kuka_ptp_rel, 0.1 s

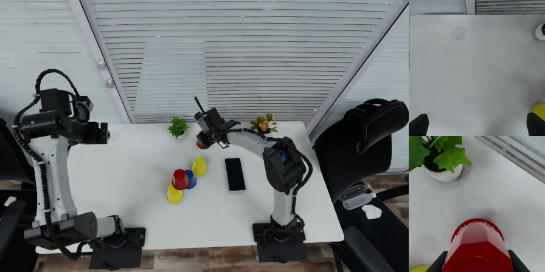R joints 35 111 81 -28 0 -1, 399 -32 87, 43 31 -85, 59 -81 1, 56. L joints 13 77 99 -85 7 12, 273 353 309, 48 -1 -88, -1 -100 1, 94. Camera -151 8 926, 56 -4 -83, -4 -100 2

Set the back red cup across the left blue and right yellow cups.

R: PTP_REL {A1 2.03, A2 -2.65, A3 0.16, A4 -2.57, A5 -0.28, A6 -0.40}
R: GRIP(53.8)
